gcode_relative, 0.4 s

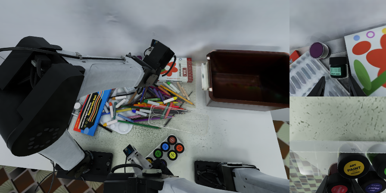R -21 -4 31, 0 0 -100, 73 -69 0, 33. L 380 53 40, 63 15 -77, -13 -95 -29, 39. Camera 50 2 557, 36 8 -93, 8 -100 -5

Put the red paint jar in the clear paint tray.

T1 G91 G1 X2.8 Y-4.9 Z-0.6 A0.0 B0.1 C-0.7 S48.3
T2 G91 G1 X10.1 Y0.2 Z-8.5 A0.2 B0.3 C0.7 S38.5
